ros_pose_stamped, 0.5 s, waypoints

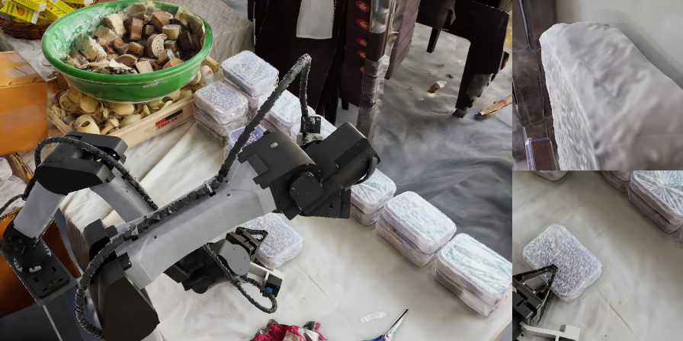R 341 -220 318, 53 46 -71, 65 -76 0, 93. L 364 -88 39, 92 11 -38, -38 1 -92, 66. Camera -118 -596 917, 50 53 -68, 73 -68 0
right_pose: {position: {x: 0.3411, y: -0.2204, z: 0.3176}, orientation: {x: -0.866, y: -0.322, z: -0.358, w: 0.135}}
right_gripper: {position: 0.0929}
left_pose: {position: {x: 0.3639, y: -0.0876, z: 0.0388}, orientation: {x: -0.603, y: 0.570, z: -0.359, w: 0.427}}
left_gripper: {position: 0.0657}

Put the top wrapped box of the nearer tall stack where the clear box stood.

right_pose: {position: {x: 0.3412, y: -0.2200, z: 0.3175}, orientation: {x: -0.865, y: -0.323, z: -0.359, w: 0.137}}
right_gripper: {position: 0.0932}
left_pose: {position: {x: 0.3501, y: -0.0924, z: 0.0456}, orientation: {x: -0.608, y: 0.563, z: -0.369, w: 0.422}}
left_gripper: {position: 0.0661}
